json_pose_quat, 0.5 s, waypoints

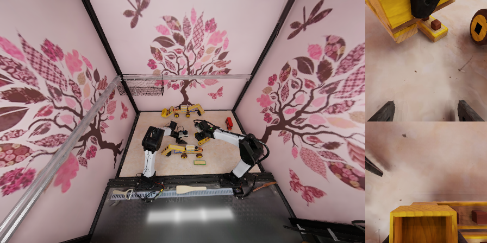R 345 -87 81, 42 22 -88, 47 -88 0, 52. L 346 25 25, -11 -83 -55, -99 15 -4, 65. Camera -140 80 871, 64 -3 -77, -4 -100 0
{"right": {"position": [0.345, -0.087, 0.081], "rotation": [0.058, -0.941, -0.236, -0.236], "gripper": 0.052}, "left": {"position": [0.346, 0.025, 0.025], "rotation": [0.349, 0.565, -0.675, 0.322], "gripper": 0.065}}

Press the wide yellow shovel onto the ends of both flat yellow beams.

{"right": {"position": [0.348, -0.084, 0.076], "rotation": [0.061, -0.939, -0.231, -0.248], "gripper": 0.011}, "left": {"position": [0.334, 0.022, 0.026], "rotation": [0.381, 0.555, -0.667, 0.318], "gripper": 0.064}}
